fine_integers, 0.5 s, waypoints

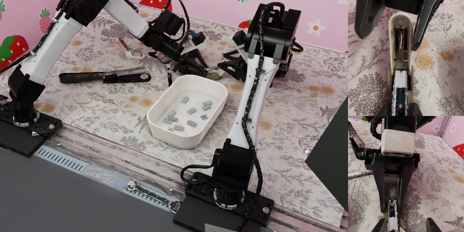R 441 -119 70, 10 97 -22, 98 -5 20, 43. L 430 -54 19, 9 -88 -46, -100 -8 -4, 26. Camera -535 -444 795, 65 34 -69, 45 -89 -2
44130,-11874,7027,-13435,-14945,-12900,4301,42965,-5356,1877,16225,-15232,10219,2633

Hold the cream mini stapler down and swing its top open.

43788,-13291,9067,-13519,-15262,-13311,4160,42395,-5131,1318,16217,-15188,9899,0
